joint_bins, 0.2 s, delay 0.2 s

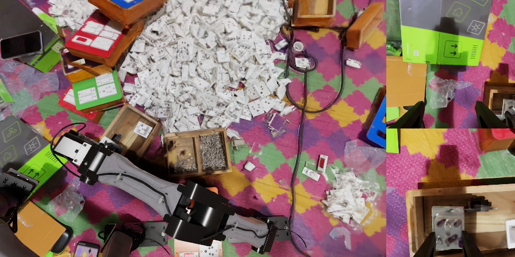R joints 63 133 116 -50 5 7, 255 285 76, 24 30 -93, 81 -58 2, 33. L joints 58 73 70 -62 0 -1, 150 448 202, 20 36 -91, 86 -51 0, 65. Camera 149 7 769, 25 -1 -97, -4 -100 0

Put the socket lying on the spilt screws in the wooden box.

128 129 126 131 127 128 0 128 128 128 128 128 128 179
